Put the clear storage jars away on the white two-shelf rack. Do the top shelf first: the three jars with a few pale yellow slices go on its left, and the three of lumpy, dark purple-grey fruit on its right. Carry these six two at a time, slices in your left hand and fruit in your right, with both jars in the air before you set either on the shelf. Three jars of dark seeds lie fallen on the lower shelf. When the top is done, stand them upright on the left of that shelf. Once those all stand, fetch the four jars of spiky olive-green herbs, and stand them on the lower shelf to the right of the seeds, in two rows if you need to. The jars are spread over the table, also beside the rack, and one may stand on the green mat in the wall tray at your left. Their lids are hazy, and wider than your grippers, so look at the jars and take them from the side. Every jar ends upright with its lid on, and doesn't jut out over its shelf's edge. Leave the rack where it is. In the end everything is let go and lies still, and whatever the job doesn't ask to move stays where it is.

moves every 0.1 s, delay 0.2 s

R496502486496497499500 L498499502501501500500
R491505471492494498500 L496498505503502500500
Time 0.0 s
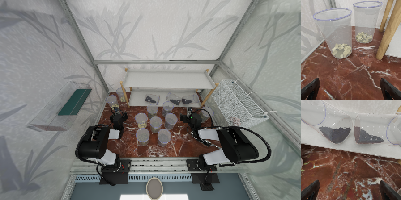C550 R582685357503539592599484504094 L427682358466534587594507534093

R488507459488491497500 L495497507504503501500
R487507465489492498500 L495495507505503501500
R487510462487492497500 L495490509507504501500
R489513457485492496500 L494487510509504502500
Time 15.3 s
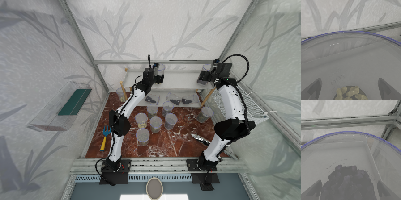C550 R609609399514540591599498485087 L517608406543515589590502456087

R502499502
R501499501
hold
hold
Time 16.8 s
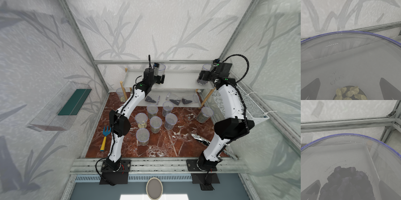C550 R610609401515538591599499484092 L518608406544515588589502455093

R490491454499498500500 L477483460503501498500
R489486455500498499500 L478478461504501498500
R486484456501496499500 L479476459505503498500
R483489458501494498500 L479480458505506498500
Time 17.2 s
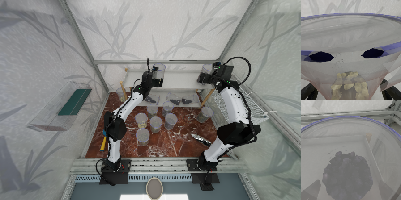C550 R609609390515541590599499484092 L514612397545518588589502454093

R482497459500493498500 L479489456503507499500
R478506461499492498500 L478497458502509500500
R474511463499491498500 L473502462502508500500
R471516465498490498500 L470508464501508500500
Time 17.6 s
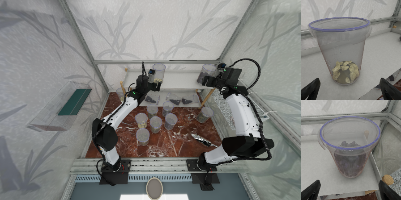C550 R606606379513539591599498486092 L511610385550517585586502449093

R476512477499491498500 L478505474502506500500
R476513479499492498500 L481506474502507500500
R475517478499492498500 L480510472502508500500
R471525472497491498500 L474519467500508501500
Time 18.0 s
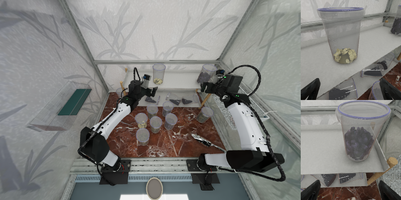C550 R601610369508541591600498492092 L504614376556518581582502443093

R478516478498493498500 L480510475501506501500
R479515479499493498500 L482509475502507500500
R477519478499493498500 L482513472502507500500
R472529473497492498500 L476524467500508501500
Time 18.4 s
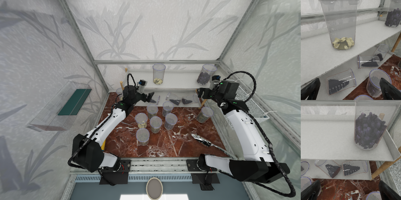C550 R595615362503543590600497498092 L498620369561520577578502437093

R479520479498493498500 L482515475501506501500
R480518481499494498500 L483513475502507500500
R479521480499494498500 L483516473502507500500
R474530474497492498500 L477526467500508501500
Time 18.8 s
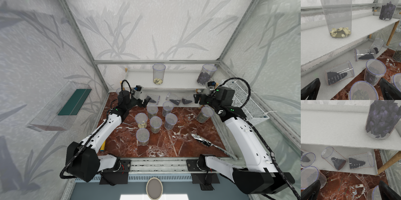C550 R588622356498545589600497504092 L492626361565521573574501433093

R481522479498494499500 L483518474500506500500
R483520480499494499500 L485517474501507500500
R480523480499494499500 L485521472501508500500
R475531475497492499500 L480529467500508501500
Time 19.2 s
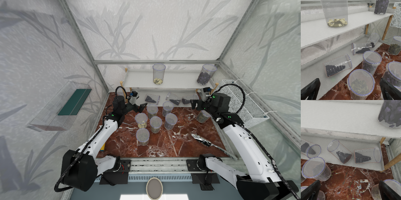C550 R582628349492546588599497511092 L486632353570522568570501428093

R481524480498494499500 L485522473500506500500
R483522481498495499500 L487521473500507500500
R482524480498494499500 L486523471501508500500
R478531475498492499500 L481531467500508500500
